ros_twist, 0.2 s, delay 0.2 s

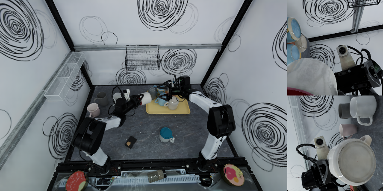R 424 -60 256, 16 96 -22, -10 -20 -97, 95. L 401 64 240, 68 -74 3, -16 -10 98, 10. Camera -131 69 875, 65 -2 -76, -3 -100 0

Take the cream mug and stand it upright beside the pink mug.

right_twist: {linear: {x: 0.004, y: -0.050, z: -0.019}, angular: {x: -0.35, y: -0.14, z: 0.18}}
right_gripper: {position: 0.094}
left_twist: {linear: {x: -0.056, y: 0.093, z: -0.046}, angular: {x: 0.38, y: 0.15, z: -0.01}}
left_gripper: {position: 0.000}
